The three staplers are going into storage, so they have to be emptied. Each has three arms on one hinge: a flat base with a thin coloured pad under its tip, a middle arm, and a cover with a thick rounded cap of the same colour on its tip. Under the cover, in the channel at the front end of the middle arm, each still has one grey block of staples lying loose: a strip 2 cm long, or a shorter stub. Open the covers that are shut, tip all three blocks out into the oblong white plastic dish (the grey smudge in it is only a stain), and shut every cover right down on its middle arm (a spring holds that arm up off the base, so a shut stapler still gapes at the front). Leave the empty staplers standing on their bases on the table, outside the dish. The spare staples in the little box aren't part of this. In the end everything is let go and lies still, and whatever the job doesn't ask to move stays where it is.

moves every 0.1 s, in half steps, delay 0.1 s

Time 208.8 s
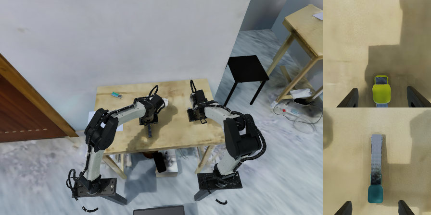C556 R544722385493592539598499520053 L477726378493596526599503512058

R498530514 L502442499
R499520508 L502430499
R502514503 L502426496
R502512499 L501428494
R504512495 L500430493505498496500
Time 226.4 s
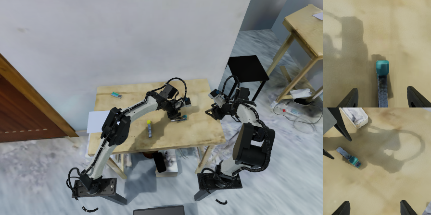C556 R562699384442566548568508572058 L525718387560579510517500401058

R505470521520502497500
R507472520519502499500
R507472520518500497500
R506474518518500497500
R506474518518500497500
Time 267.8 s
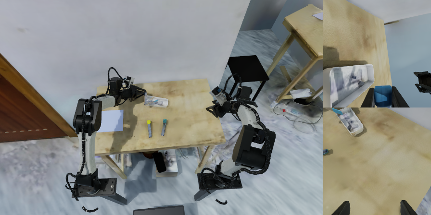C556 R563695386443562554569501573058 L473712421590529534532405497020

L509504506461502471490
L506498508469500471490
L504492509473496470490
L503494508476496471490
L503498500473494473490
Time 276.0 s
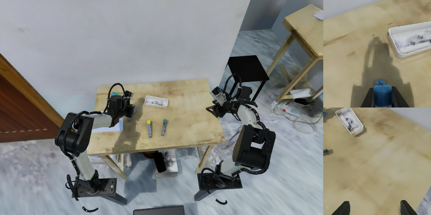C556 R563695386443562554569501573058 L453719403533564569591496459020

L504544495455504530490
L502536489465504526490
L502528489471504524490
L503524490474506522490
L503528490474506522490
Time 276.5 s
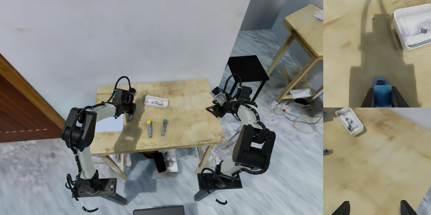C556 R563695386443562554569501573058 L453724404526581553592497460020

L501528487477506519490
L502526486479506518490
L501524487480506517490
L501520484483506517490
L501518484486506515490
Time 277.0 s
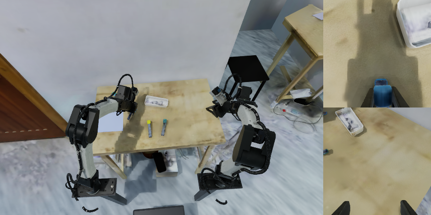C556 R563695386443562554569501573058 L453727405523586546592497460020

L501514484489506513490
L499514486491506512490
L501514484491506512490
L499514486491506512490
L499514486491506512490
L501514484491506512490
L501514484491506512490
L499514486491506512490
L499514486491506512490
L501514484491506512490
L501514484491506512490
L499514486491506512490
L499514486491506512490
L501514484491506512490
L501514484491506512490
L501514484491506512490
L501514484491506512490
L499514486491506512490
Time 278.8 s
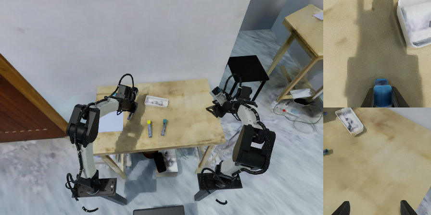C556 R563695386443562554569501573058 L453727405522586546591498460020

L499514486491506512490
L499512486493504508490
L499510488494504505490
L499510488494502505490
L499510488494502505490
L499500488494502505490
L499490488492502506490
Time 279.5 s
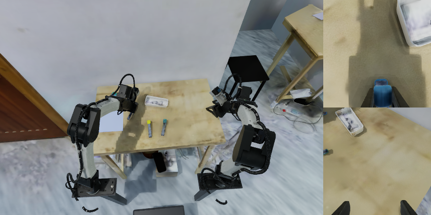C556 R563695386443562554569501573058 L453727404521587545591500459020

L499472488492502506490
L500454490492502506490
L501454492494502505490
L501454492
L501466492
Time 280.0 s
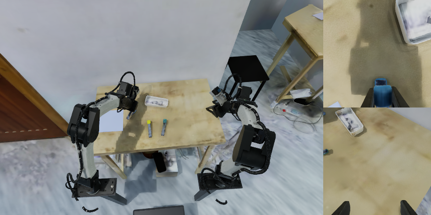C556 R563695386443562554569501573058 L453724404519590540591500459020

L500472493
L502470496501502502539
L502470496504502502539
L502456496504502502530
L504438502507502500500
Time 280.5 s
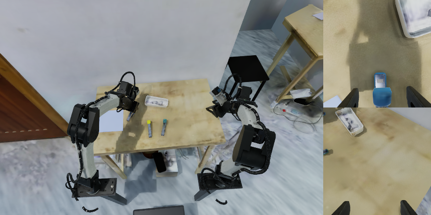C556 R563695386443562554569501573058 L452724401517592536591499459058

L502406499509504498500
L500374500513502498500
L501348492515502497500
L501334484516502495500
L502352479515502497500
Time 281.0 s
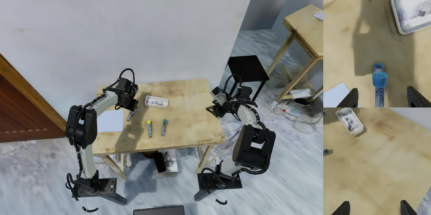C556 R563695386443562554569501573058 L452709399517591537591500458058

L502382476510502497500
L503420480507502500500
L502442486507502500500
L501448494509500498500
L503446500512500496500
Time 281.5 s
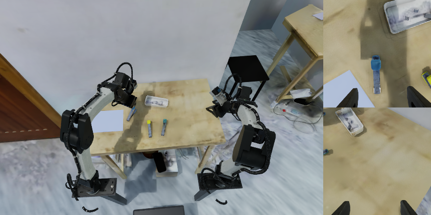C556 R563695386443562554569501573058 L452704396517592535591500458058

L504444505512500496500
L504444505515500497500
L505444506515500497500
L505444506515500497500
L505444506515500497500
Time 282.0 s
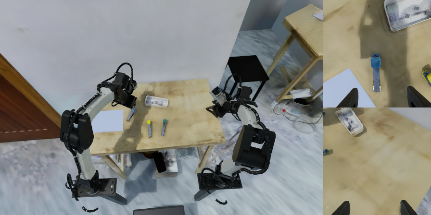C556 R563695386443562554569501573058 L452704396516593534591500458058

L505444506515500497500
L505444506515500497500
L505444506514500495500
L506448508514500495500
L505460506512500496500
L502476503508500497500
L502484503
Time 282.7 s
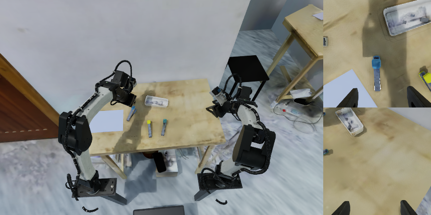C556 R563695386443562554569501573058 L452699396517591538591501458058

L502484503
L502484503
L502484503
L502484503
L502484503
L502486503
L502490503
L502496503
L502500503
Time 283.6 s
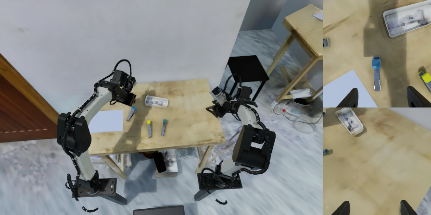C556 R563695386443562554569501573058 L452697396518590540591501458058

L502500503
L502500503
L502500503
hold
hold
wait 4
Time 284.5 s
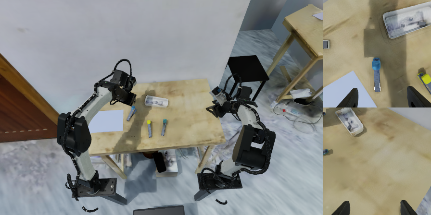C556 R563695386443562554569501573058 L452696397518589541591501458058

hold
hold
hold
hold
hold
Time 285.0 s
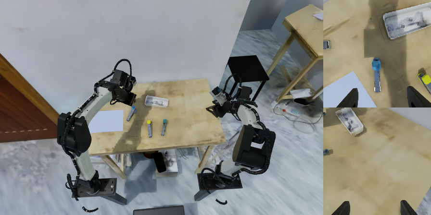C556 R563695386443562554569501573058 L453696397518589541591501458058

done
